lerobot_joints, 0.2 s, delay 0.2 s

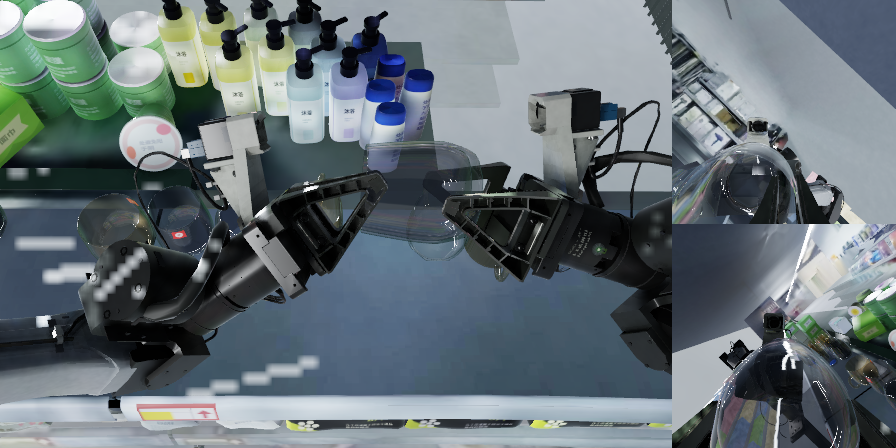R joints 36 68 37 46 -41 54, 227 -103 348, 21 95 21, 74 -2 -67, 85. L joints -62 99 55 75 5 -56, 215 -37 377, 32 -80 51, -71 15 69, 13. Camera -6 -1 709, 49 -2 -87, -1 -100 2
{"right_j1.pos": 35.6, "right_j2.pos": 68.3, "right_j3.pos": 37.5, "right_j4.pos": 46.5, "right_j5.pos": -40.5, "right_j6.pos": 53.8, "right_grip.pos": 92, "left_j1.pos": -61.9, "left_j2.pos": 99.2, "left_j3.pos": 54.9, "left_j4.pos": 75.1, "left_j5.pos": 5.4, "left_j6.pos": -55.9, "left_grip.pos": 14}

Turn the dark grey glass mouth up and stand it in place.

{"right_j1.pos": 36.1, "right_j2.pos": 68.6, "right_j3.pos": 37.1, "right_j4.pos": 47.7, "right_j5.pos": -40.2, "right_j6.pos": 54.6, "right_grip.pos": 100, "left_j1.pos": -62.7, "left_j2.pos": 99.8, "left_j3.pos": 56.0, "left_j4.pos": 73.3, "left_j5.pos": 7.1, "left_j6.pos": -55.6, "left_grip.pos": 0}
